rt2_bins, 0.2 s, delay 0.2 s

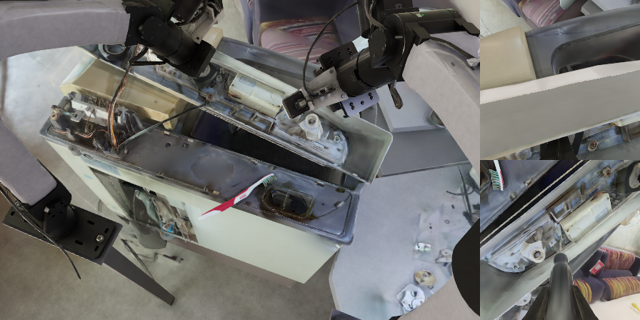R 345 -66 176, 22 41 -89, 55 70 46, 24. L 378 184 113, 48 -12 -87, -26 -97 -1, 0. Camera -76 -77 705, 42 16 -89, 36 -93 0

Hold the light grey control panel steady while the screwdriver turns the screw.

0 128 128 128 128 128 128 255 128 128 128 128 128 128 253
